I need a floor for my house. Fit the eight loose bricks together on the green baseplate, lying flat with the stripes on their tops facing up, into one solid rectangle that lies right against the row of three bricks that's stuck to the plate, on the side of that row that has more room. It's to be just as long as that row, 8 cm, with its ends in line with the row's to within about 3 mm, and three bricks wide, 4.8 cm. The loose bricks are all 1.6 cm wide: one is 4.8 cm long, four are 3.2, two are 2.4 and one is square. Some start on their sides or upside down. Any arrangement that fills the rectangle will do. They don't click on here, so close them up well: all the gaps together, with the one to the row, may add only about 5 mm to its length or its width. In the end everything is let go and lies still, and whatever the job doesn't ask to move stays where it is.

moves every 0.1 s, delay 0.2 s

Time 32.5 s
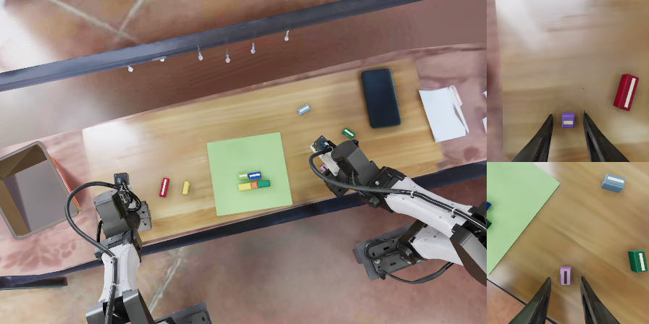C578 R551823313466587534570499571038 L428826291494586550599500512040

R501506498500500500500 L501512490495499499500
R504506496498500499500 L501512490495499499500
R505507495498500498500 L502512490495499499500
R505508495497500498500 L501512490495499499500
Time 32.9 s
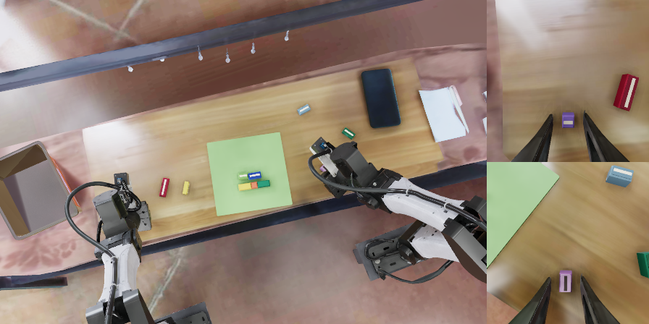C578 R550825313465587535570499571038 L428826291494586550599500512040

R505508494497500498500 L501512490495499499500
R505507495498500498500 L501512490495499499500
R505506495 L501512490495499499500
R505506495 L501512490495499499500
R505506495498500498500 L502512490495499499500
R505507495498500498500 L501512490495499499500
R505507495498500498500 L501512490495499499500
R505507495498500498500 L501512490495499499500
R504503496499500499471 L501512490495499499500
R503499497500500500471 L501512490495499499500
R500500500500500500500 L501512490495499499500
R500500500500500500508 L501512490495499499500
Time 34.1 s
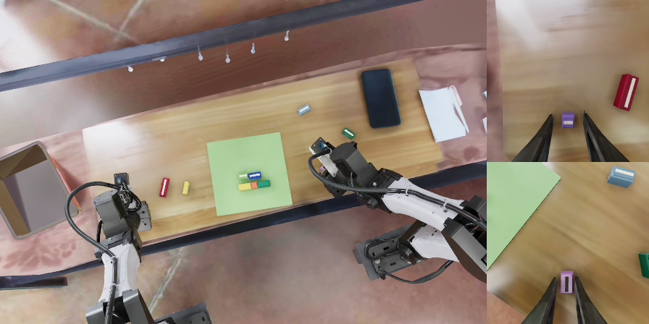C578 R550825313464587534570500572019 L428826291494586550599500512040

R500500500500500500508 L501512490495499499500
R501499499500500500505 L501512490495499499500
L501512490495499499500
L501512490495499499500
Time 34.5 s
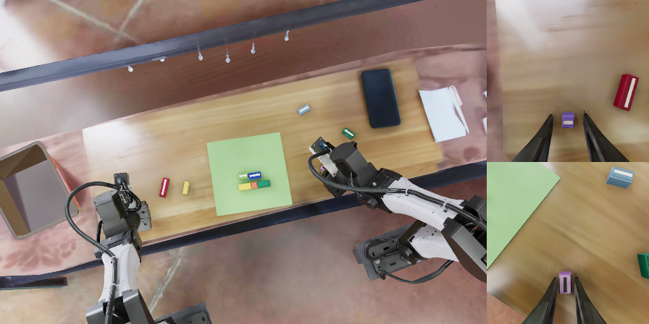C578 R550825313465587535570500572022 L428826291494586550599500512041

R500498500 L501512490495499499500
R499496500501500501500 L501512490495499499500
R499495500501500501488 L501512490495499499500
R499495500501500501488 L501512490495499499500
R500495501501500501494 L501512490495499499500
R500494502501500501495 L501512490495499499500
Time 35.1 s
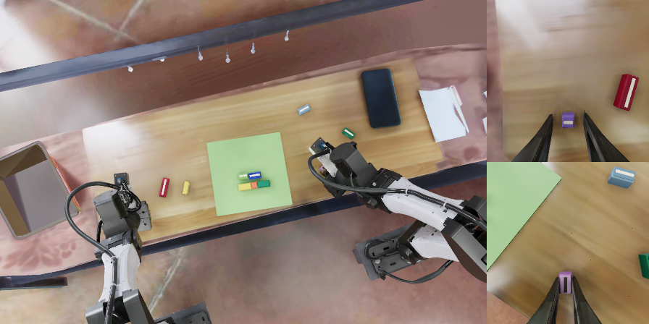C578 R550825313464587534569500572015 L428826291494586550599500512041

R498488503503500503495 L501512490495499499500
R496482505505500505504 L501512490495499499500
R494473508508500507500 L501512490495499499500
R493467509510501509500 L501512490495499499500
R483468506506491505500 L501512490495499499500
R475471501502482500500 L501512490495499499500
